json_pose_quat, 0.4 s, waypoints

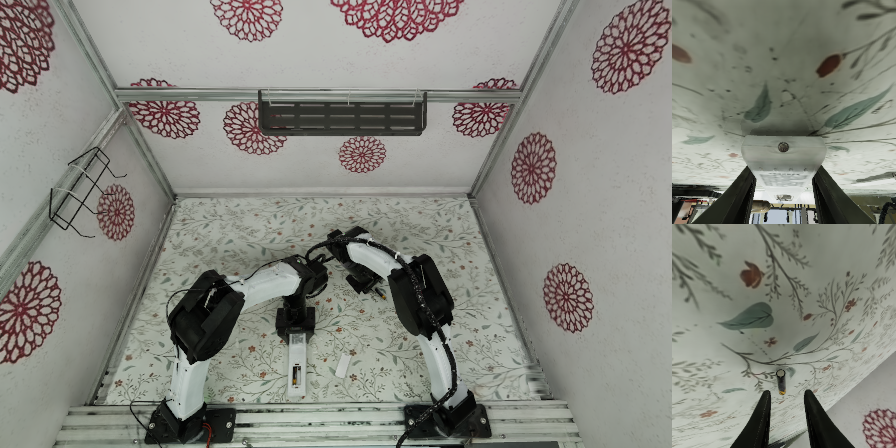R 353 -161 39, 6 -44 -90, 54 -74 40, 31. L 201 65 18, -36 0 -93, 3 -100 -2, 49. Camera -107 -26 915, 62 -2 -78, -2 -100 1
{"right": {"position": [0.353, -0.161, 0.039], "rotation": [0.225, 0.933, 0.279, -0.034], "gripper": 0.031}, "left": {"position": [0.201, 0.065, 0.018], "rotation": [0.005, -0.983, -0.018, 0.181], "gripper": 0.049}}

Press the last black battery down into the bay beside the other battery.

{"right": {"position": [0.350, -0.164, 0.024], "rotation": [0.226, 0.930, 0.288, -0.041], "gripper": 0.032}, "left": {"position": [0.206, 0.065, 0.016], "rotation": [0.004, -0.986, -0.020, 0.168], "gripper": 0.035}}
